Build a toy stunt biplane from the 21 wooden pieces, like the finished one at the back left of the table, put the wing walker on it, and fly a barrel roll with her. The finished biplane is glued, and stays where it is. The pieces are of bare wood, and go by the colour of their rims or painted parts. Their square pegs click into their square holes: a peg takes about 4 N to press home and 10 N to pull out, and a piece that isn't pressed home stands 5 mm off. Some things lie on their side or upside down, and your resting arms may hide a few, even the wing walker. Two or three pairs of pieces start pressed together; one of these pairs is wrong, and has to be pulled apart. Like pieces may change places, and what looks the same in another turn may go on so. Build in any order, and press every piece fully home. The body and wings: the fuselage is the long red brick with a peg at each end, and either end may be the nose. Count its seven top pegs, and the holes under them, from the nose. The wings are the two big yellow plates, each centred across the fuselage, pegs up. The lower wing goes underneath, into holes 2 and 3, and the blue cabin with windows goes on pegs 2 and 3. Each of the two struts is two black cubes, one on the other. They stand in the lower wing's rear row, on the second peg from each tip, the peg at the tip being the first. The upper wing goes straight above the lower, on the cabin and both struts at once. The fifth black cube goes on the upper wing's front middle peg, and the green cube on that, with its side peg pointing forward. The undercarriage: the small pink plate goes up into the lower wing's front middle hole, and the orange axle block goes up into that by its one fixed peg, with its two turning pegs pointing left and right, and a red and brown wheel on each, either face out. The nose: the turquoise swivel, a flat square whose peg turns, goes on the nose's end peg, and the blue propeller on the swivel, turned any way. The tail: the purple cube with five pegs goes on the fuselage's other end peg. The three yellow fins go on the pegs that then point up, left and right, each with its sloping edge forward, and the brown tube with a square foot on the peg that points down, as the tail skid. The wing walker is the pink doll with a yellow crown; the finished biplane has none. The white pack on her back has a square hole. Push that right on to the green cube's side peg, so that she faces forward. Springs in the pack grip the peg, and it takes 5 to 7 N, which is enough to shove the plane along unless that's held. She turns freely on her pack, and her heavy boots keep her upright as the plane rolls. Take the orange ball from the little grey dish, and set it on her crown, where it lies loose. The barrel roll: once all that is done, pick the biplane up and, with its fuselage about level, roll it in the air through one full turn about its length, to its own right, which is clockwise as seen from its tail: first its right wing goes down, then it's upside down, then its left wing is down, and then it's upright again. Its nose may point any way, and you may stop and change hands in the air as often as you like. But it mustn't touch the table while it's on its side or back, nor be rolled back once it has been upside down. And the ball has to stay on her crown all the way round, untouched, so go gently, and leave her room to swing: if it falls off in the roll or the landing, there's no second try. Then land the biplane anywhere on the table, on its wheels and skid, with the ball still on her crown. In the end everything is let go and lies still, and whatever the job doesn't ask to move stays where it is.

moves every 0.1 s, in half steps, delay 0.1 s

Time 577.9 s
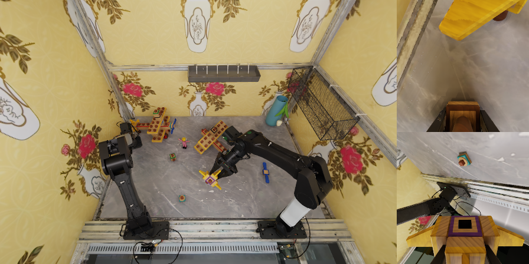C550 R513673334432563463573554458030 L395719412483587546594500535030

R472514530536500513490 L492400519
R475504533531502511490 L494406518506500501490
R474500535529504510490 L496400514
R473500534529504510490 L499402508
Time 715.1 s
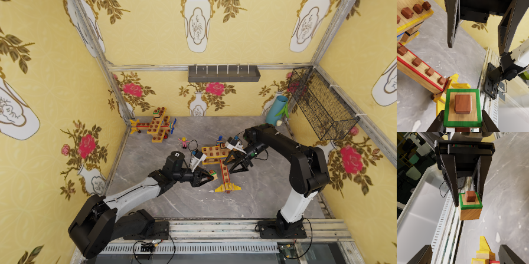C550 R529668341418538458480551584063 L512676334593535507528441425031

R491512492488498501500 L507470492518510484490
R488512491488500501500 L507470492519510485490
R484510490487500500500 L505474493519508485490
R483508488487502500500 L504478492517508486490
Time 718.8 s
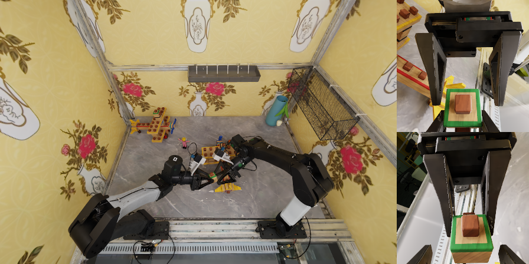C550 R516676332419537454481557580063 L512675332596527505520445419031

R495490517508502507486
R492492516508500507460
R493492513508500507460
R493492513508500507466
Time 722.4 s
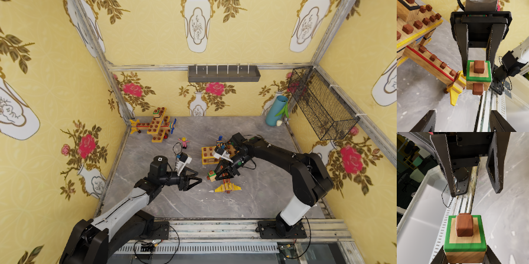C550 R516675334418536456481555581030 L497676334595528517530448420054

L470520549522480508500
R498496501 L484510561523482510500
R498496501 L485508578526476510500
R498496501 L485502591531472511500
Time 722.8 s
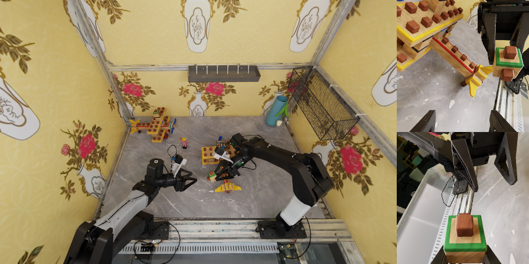C550 R516675334418537456481555581030 L491684340590535526541451423054

R498496501 L486488592535472508500
R498496501 L485486601537470509500
R498496501 L483480608540468509500
R498496501 L484474602539470507500
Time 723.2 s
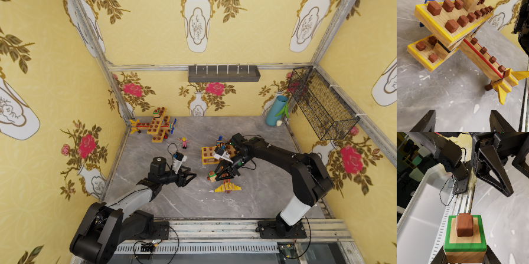C550 R516675334418537456481554582030 L490690351583540540555460427054

R500496500 L481474605540468509500
L477474610542464508500
L478474599539468507500
L476476598539466507500
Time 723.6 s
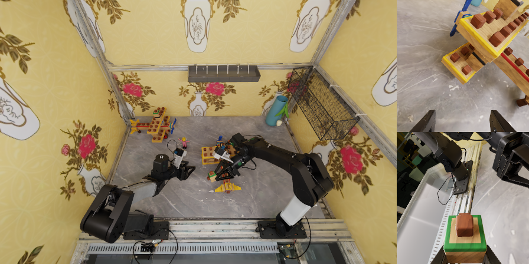C550 R516675334418537456480554582030 L487694362574542553566469432054

L474472602540464509500
L476470593538470506500
L469474593539466507500
L465476594539462507500
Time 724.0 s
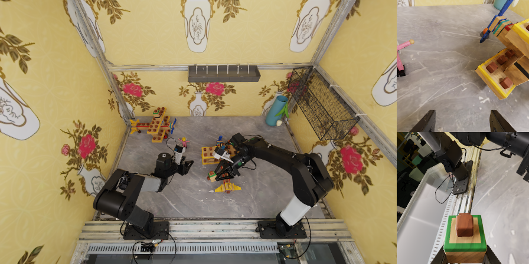C550 R516675334418537456480554582030 L483699374560541568579480442054

L471472579535468506500
L465474581538466506500
L462472578539464507500
L469474568535470506500
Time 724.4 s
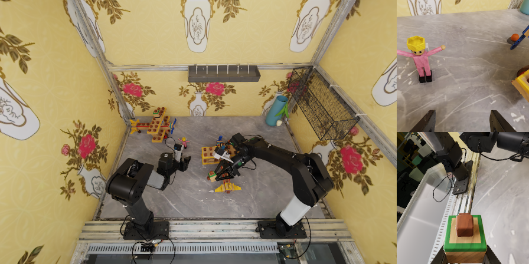C550 R516675334418537456480554582030 L478704384546539580588489454054

L467474559532470505500
L469468555532472502500
L471472551531474501500
L473476544527476502500
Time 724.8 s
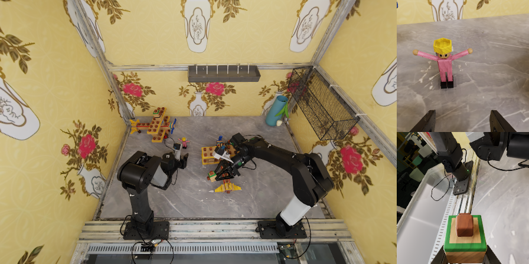C550 R516675334418536456480554582030 L474707390533535588594496466054

L480468533526484500500
L490462533523488500500
L498462532520494499500
L499470534517496499500
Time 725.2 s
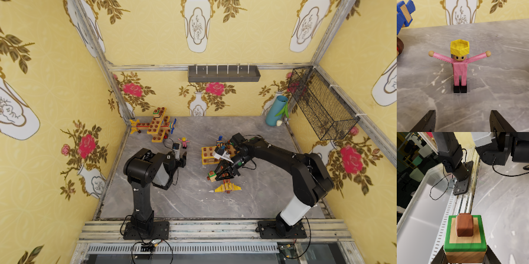C550 R516675334418536456480554582030 L472707393527531591596499472054

L501478530514496499500
L498482527512496499500
L498482527512496499500
L497478522512498499500
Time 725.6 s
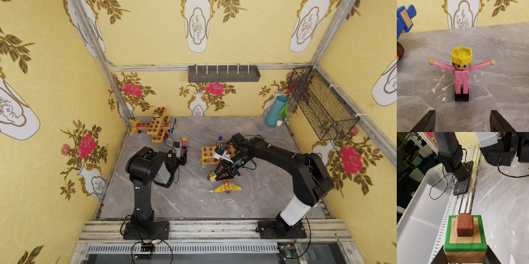C550 R516675334418536456480554582030 L472707396526530592596499473054

L496478518510498500500
L494478512510498500500
L499480511510498500500
L497480512510498500500
L496478511510498500500
L494480512510498500500
L496480511510500500500
L499480508509500498500
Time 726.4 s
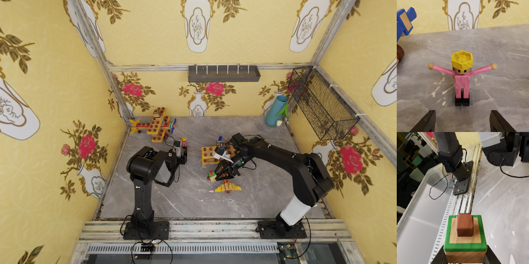C550 R516675334418536456480554582030 L473707397526528592596500473054

L499484506507500499500
L498490504
L497494502
hold
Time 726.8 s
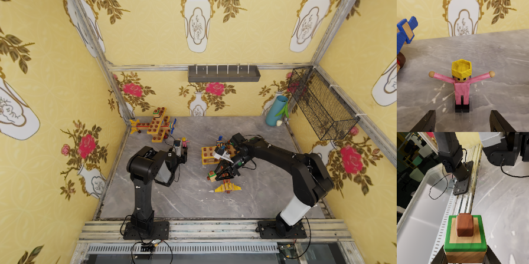C550 R516675334418536456480554582030 L473705398526525593596500473054

hold
hold
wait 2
L504504512
L507506525499500498500
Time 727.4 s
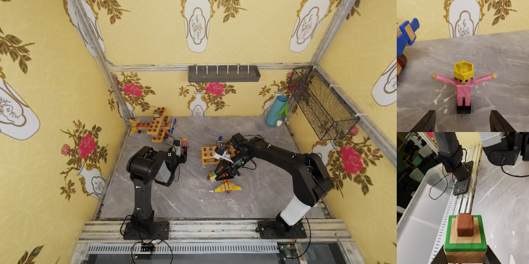C550 R516675334418536456480554582030 L473704399526525593596500473054

L511512537
L511520537
L507524522493500501500
L506526518493500501500
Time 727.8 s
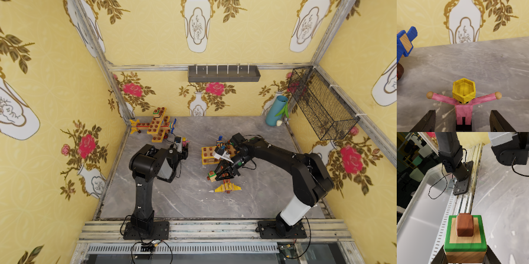C550 R516675334418536456480554582030 L474704405526522594596500474054

L505526516493500501500
L505524519493500501500
L504522515493500501500
L504520512493500501500
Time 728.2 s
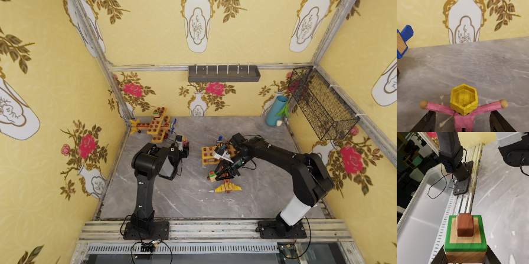C550 R516675334418536456480554582030 L475705408525522594597500474054

L504522512493502501500
L502522503491502502500
L501524494491502502500
L500520490491502502487
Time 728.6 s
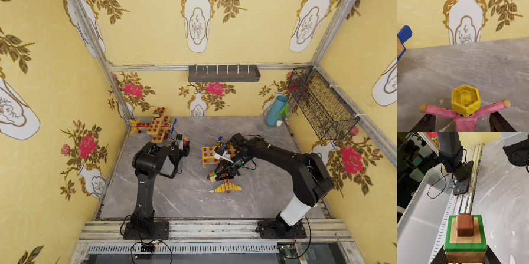C550 R516675334418536456480554582030 L475706410525522594597500474054

L501518492493502501487
L501518492493502501460
L502516493493502501460
L502516493493502501477
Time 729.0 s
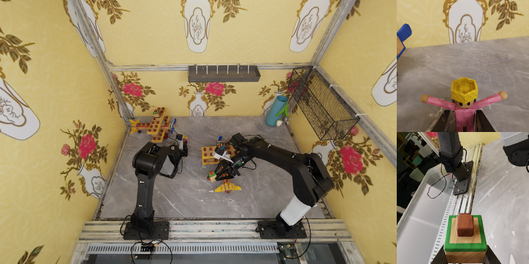C550 R516675334418536456480554582030 L475706410525523594597500474020

L502516493493502501482
L502516493493502501482
L502516493493502501482
L502514493493502501490
L502516493493502501490
L502514493
L502514493
L502514493
L502514493
L501514494
L502514493
L501514494
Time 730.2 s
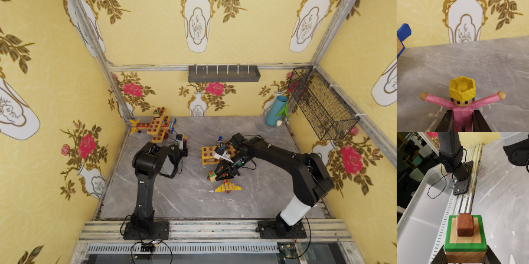C550 R516675334418536456480554582030 L475706410526523594596500474019

L501512494
L501512494
L501510494
L499510496
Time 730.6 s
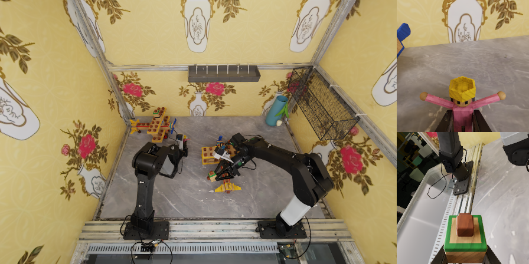C550 R516675334418536456480554582030 L475706410526523594596500473019

L499508496
L499508496
L500508497
L499508498
L499508498
L499508498
L499508498
L497508500
L497508500
L499508498
L499506498
L499486498
L499466498
L506438498500506500490
L514410502506510498490
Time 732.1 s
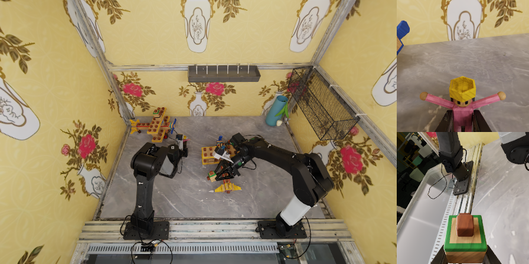C550 R516675334418536456480554582030 L475706409526527593596499473019

L515410506510510497490
L523384507518514494490
L529356508525520490490
L526356513530516489490
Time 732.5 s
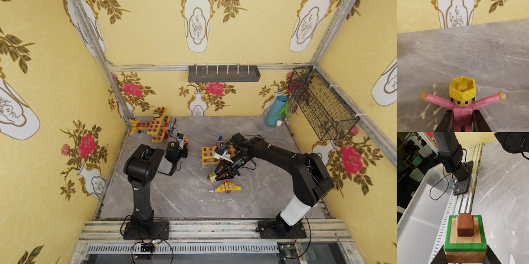C550 R516675334418536456480554582030 L478705404532540586594497466019

L528338516536518487490
L520354525538512487490
L522338518540516486490
L517342525543512487490
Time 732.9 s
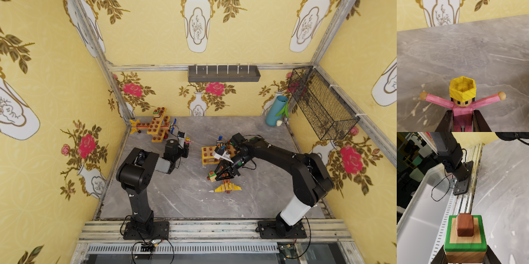C550 R516675334418536456480554582030 L480701401539543581591493459019

L515346532546508487490
L510356538547504488490
L517342528547510488490
L515340529547508488490
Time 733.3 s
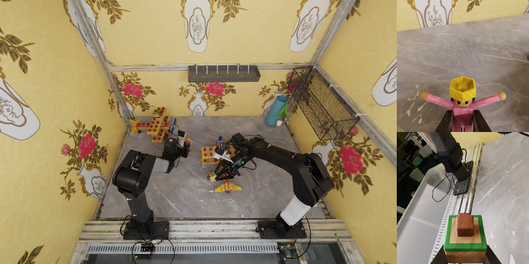C550 R516675334418536456480554582030 L482699399544544578589490455019

L513338536550506489490
L509348541553502489490
L508360542551500490490
L506362543549500492490
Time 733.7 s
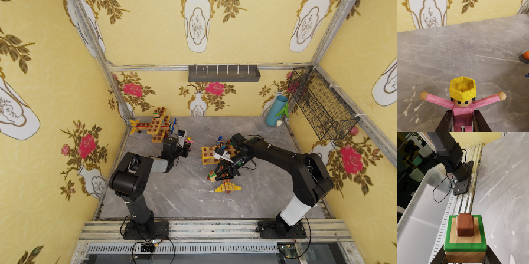C550 R516675334418536456480554582030 L482696398547543577588489453019

L506362543549500492490
L512346528547506488490
L518344501540516486490
L525358473530524486490
